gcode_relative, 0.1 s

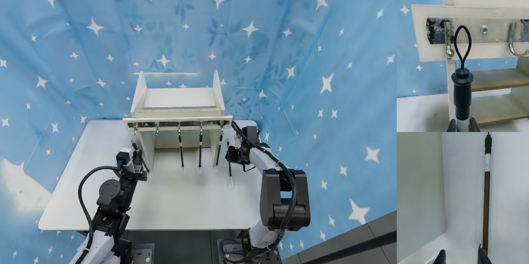R 374 -201 85, 47 27 -84, -5 -94 -33, 27. L 293 165 261, 98 -17 8, -17 -99 -1, 11. Camera -120 -27 849, 65 -4 -76, -5 -100 1

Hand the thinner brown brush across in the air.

T1 G91 G1 X0.5 Y0.0 Z-0.8 A0.1 B0.1 C-0.1 S27.7
T2 G91 G1 X0.0 Y0.0 Z0.0 A0.0 B0.0 C0.0 S0.0
